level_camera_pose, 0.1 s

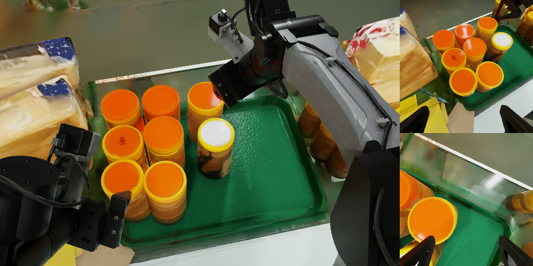R 69 552 466, -26 86 44, 80 -7 60, 84. L -148 486 211, 22 66 71, 95 0 -30, 92. Camera 728, 0 85 53, 100 0 0
R517638366474586544580493560084 L463622303522566571595500470092

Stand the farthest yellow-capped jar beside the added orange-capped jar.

R528640365477590538575492566084
